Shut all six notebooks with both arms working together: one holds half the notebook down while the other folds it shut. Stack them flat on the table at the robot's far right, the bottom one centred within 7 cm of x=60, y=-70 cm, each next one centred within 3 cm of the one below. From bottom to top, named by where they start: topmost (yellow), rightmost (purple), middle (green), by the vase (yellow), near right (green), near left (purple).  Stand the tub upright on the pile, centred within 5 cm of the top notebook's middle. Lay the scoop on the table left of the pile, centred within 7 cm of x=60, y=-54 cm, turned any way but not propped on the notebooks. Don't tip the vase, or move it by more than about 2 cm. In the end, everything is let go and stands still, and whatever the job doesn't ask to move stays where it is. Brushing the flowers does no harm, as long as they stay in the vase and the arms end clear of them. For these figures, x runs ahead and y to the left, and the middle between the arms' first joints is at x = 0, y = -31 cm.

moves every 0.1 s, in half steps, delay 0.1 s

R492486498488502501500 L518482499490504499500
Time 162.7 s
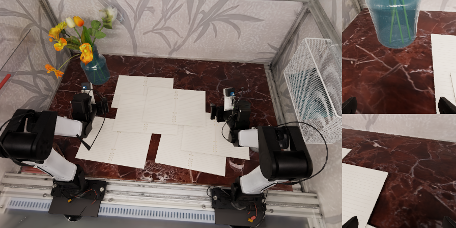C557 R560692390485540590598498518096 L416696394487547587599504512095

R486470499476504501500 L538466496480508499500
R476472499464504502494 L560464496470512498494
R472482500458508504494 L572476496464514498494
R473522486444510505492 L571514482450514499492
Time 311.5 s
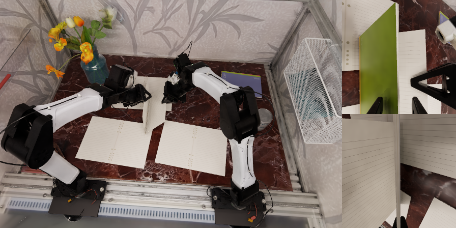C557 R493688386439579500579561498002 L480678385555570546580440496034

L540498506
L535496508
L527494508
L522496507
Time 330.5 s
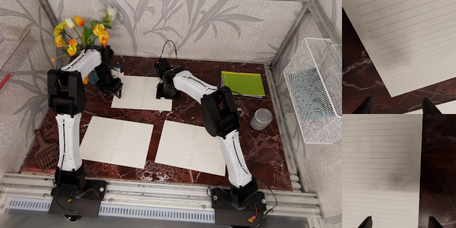C557 R498704404489593534599513498064 L437703404513599491594485468058

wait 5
R500506500 L502508502
R500512498 L502514502
R500520496500502500500 L504522502
R502528494 L504528502
R504538492 L504538498
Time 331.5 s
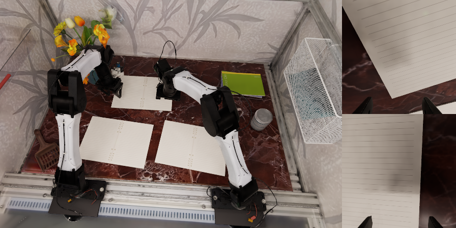C557 R498705405489593534599513498064 L437703405513599492594485468058

R504542494 L502544494
R502532498 L500542492494498500500
R502530498 L500542492
R504532496 L500544492
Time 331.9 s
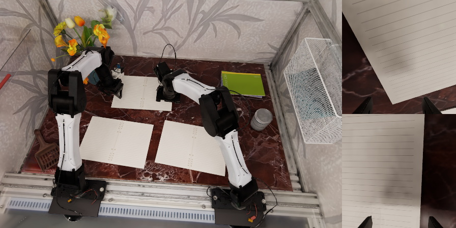C557 R498708404489593534599512498064 L437705405513599493594486469058

R504532496 L497546488492500500500
R504532496 L497546488492500500500
R504532496 L497548488492500500500
R506534496 L499552488492500500500
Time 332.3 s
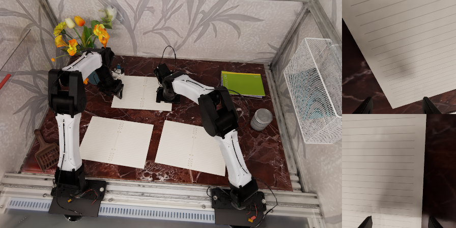C557 R498711404489593534599513498064 L437707405513599494594486469058

R506530494 L499548488492500500500
R504524496 L499542488492500500500
R506520496 L499540486492500500500
R506520494 L499538486490500501500
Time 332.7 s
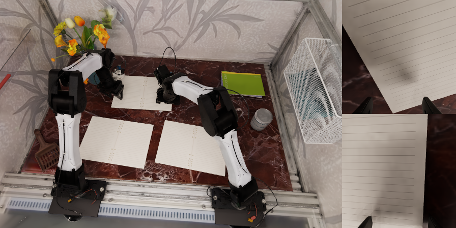C557 R498712404489593535599513498064 L437708406514599495594486469058

R506520494 L499538484490500501500
R506520492 L499536486490500503500
R506520492 L499532486492500502500
R508520492 L497522490494500502500
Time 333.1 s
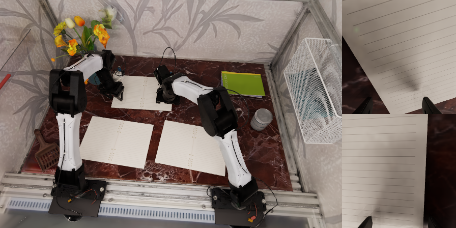C557 R498712404489593536599512498064 L437711405513599493594485469058

R506520492 L496510496
R506520492 L498510496
R506520492 L498510494
R506520492 L498510494
R506520492 L498510496
R506520492 L498510494
R506520492 L498510494
R506520492 L498510496
R506520492 L498510496
R505520490 L498510496
R496518494494502500500 L508510498
R490516497494502500500 L516508501498500506500
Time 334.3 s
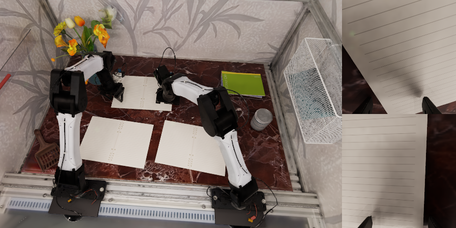C557 R498712405489593536599512497064 L437712404513599492594485469058

R486516501494502500500 L520508503498500506500
R484516501 L522508505500502506500
R482516497494498500500 L526506502
R482514493494498500500 L532506502500504494500
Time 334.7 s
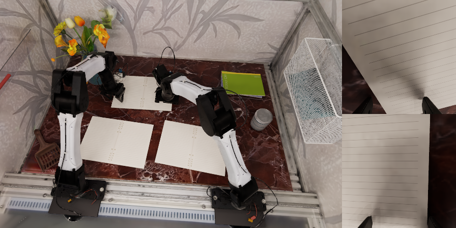C557 R497712406490593537599512496064 L437712405509599492595489470058

R479514491494498500500 L534504502500504492500
R479516491494498500500 L536504502499506490500
R477520491494498502500 L540504502499506488500
R479520491494498502500 L538504502499506488500
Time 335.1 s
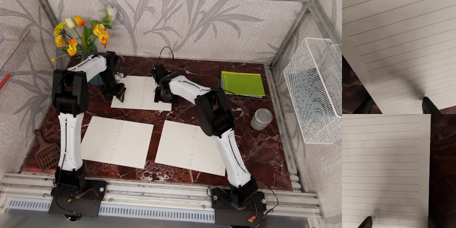C557 R496712406492593537599511496064 L438712405508599492595490470058

R481518491494498504500 L538504502499506488500
R481518491494496504500 L538504500499506488500
R481518491494496504500 L538504500499506488500
R481518491494496504500 L536504500497506488500
R479518491494496504500 L536504500497506488500
R481518491494496504500 L536504500497506488500
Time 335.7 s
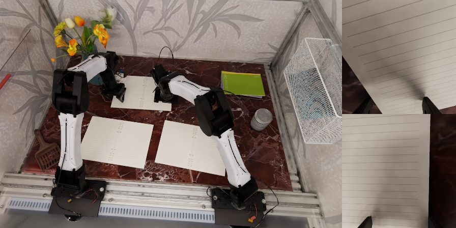C557 R496712406493593536599510495064 L438712405508599492595490470058

R481518491494496506500 L536504498499506488500
R481518491496496506500 L536504498499504488500
R481518491496496506500 L536504498499504488500
R481518491494496506500 L536504498499506488500
R481518491494498506500 L536504498499506488500
R481518491496496506500 L536504500499506488500
R478518493496496506500 L534498496499506488500
R472520498496496506500 L534490494499506486500
R472520498496496506500 L534484494499506486500
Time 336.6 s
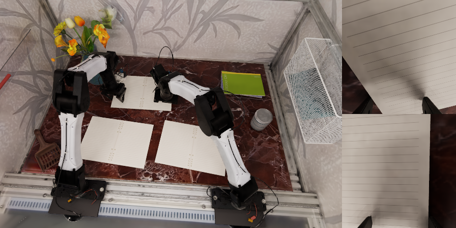C557 R496712406493593536599509495064 L438712405508599492595490470058

R474520498496496506500 L534476494499506486500
R474518498496496508500 L536466496499506486500
R472518496496496508500 L536458496499506486500
R474518498498496508500 L536454496499506486500
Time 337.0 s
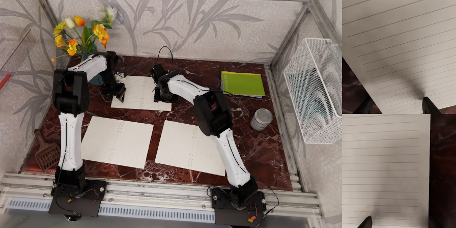C557 R496712406494593535600508495064 L438712404508599491595490470058

R474518496498496508500 L538450500501506486500
R472518498498496508500 L538448502503506486500
R474518498498496508500 L540448502503506486500
R474518498498496508500 L540452502503504486500
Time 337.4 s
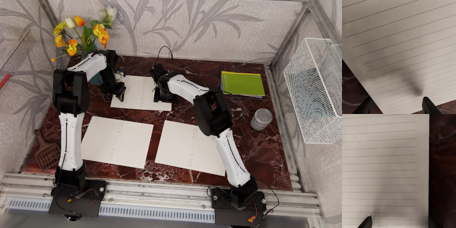C557 R496712406494593535600508495064 L438710404508599490595489470058

R474518498498496508500 L540450502503504486500
R472518496498496508500 L542450502505504486500
R472518498498496508500 L542454502505506486500
R474518498498496508500 L540458502505506486500
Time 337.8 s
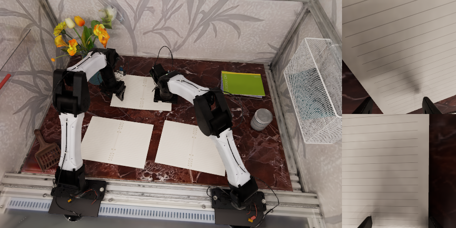C557 R496712406494593535600508495064 L438708404508599489595489470059

R474518498498496508500 L540458502505506486500
R474518498499496510500 L540458502505506486500
R472518496499496510500 L540458504505504486500
R474518496498496508500 L540458504505504486500
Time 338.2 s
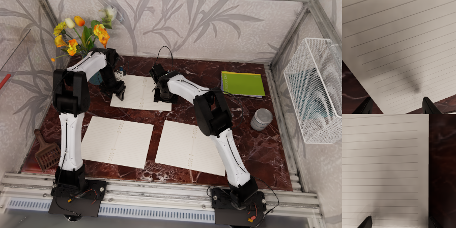C557 R496713406495593535600508495064 L438708404508599489595489470059

R474518496499496510500 L538464504505504486500
R472518496499496510500 L536472504505504486500
R472518496497496510500 L534478502505504486500
R470518496497494510500 L530480504505502486500
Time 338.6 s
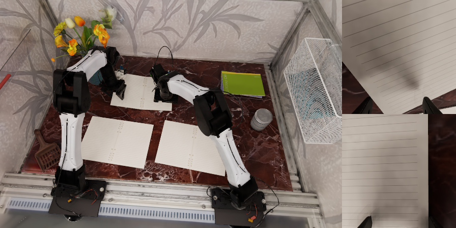C557 R497713407496593536600507494065 L439706404508599488595489470059

R470518494497494512500 L530480504505502486500
R468518494497494512500 L530482504505502488500
R468518494497494512500 L530482504505502486500
R468518494497494512500 L528482504505502486500
R468518494497494512500 L528482504505502486500
R468518494497494512500 L528482504505502488500
R468518494497494512500 L528484504505502488500
R468518494497494512500 L528484504505502486500
R468518494497494512500 L528484504505502486500
R468518494497494512500 L528484504505502486500
R468518494497494512500 L528484504505502488500
R468518494497494512500 L537482510515500481500
R468518494497494512500 L543480516525500475500
R468518494497494512500 L543480512531500474500
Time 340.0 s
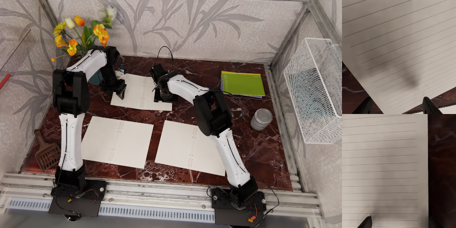C557 R497713407496593536600507494065 L440705403508599490595489469059

R468518494497494512500 L541484514532500472500
R468518494497494512500 L539490514530500472500
R466516494497494512500 L537496516531498474500
R466516494497494512500 L535498516530498472500
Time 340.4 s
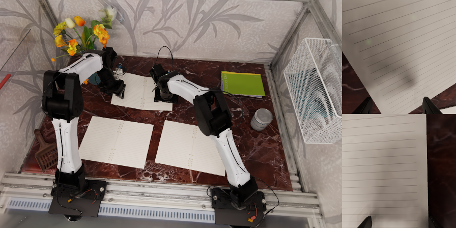C557 R497713407497593536600506494065 L440702403512599503594490468059

R465516492495494514500 L535498516530500472500
R463516492495494514500 L533494518532500472500
R465516492495494514500 L533494518532500470500
R465516492495494514500 L533492516532500470500
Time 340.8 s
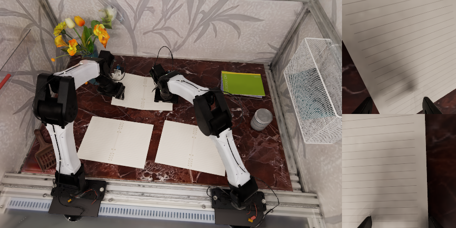C557 R497713407497593536600506494065 L440703402515598516594491469059

R465516492495494514500 L533492516530502470500
R463516492495494514500 L533490516530502470500
R463516492495494514500 L533490514530502470500
R465516492495494514500 L533490514532502472500
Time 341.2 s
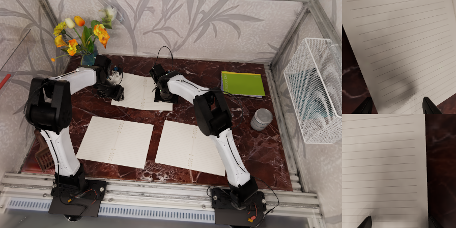C557 R497713407497593536600506494065 L440703402519594528595490469059

R465516492495494514500 L533488514532504472500
R465516492495494514500 L535490510521496477500
R465516492495494514500 L536492506511486479500
R465516492495494514500 L537490508505478482500
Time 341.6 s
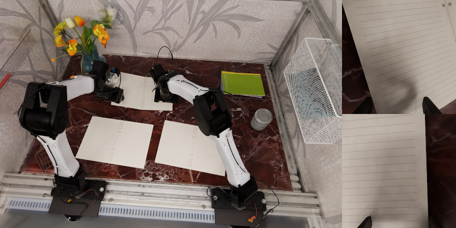C557 R497713407497593536600506494065 L440704402521590539595490472059

R465516492495494514500 L537490510505474486500
R463516492495494514500 L537490510505472488500
R465516492495494514500 L537492512505470490500
R463516492495494514500 L537492512505468490500
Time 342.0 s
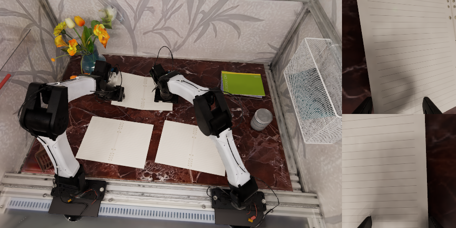C557 R497713407497593536600506494065 L441703403516589542598489486059

R463516492495494514500 L535490514505468490500
R461516490495492514500 L535486514505476488500
R459516490495492514500 L535482512505486488500
R459516488495492514500 L539470510503494486500
